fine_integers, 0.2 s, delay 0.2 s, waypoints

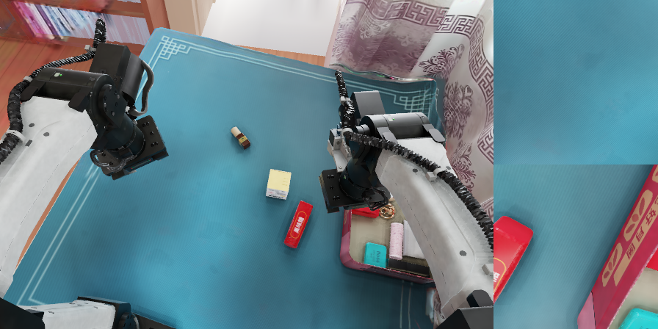R 337 -95 104, -1 -2 -100, 43 -90 1, 52. L 285 273 154, 14 2 -99, 68 -73 8, 50. Camera 94 18 699, 40 13 -91, 30 -95 0
33669,-9494,10421,30509,6921,-164,5201,28469,27329,15409,28837,11451,2142,5012

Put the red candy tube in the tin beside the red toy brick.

31503,-5516,11449,31401,985,761,5210,28445,27314,15396,28881,11413,2151,4984
